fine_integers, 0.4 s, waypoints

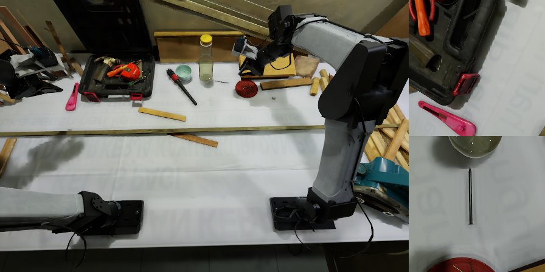R 533 -161 88, 24 52 -82, 96 -27 11, 22. L 372 458 204, 46 -13 -88, -84 -38 -38, 35. Camera 63 10 539, 36 -1 -93, -2 -100 0
53297,-16059,8843,-21754,-17055,-7658,2205,37166,45805,20354,-23865,16534,-6959,3525

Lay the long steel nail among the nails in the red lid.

53132,-15697,8369,-21638,-17026,-7511,2192,36888,45901,20364,-23988,16388,-6712,3596
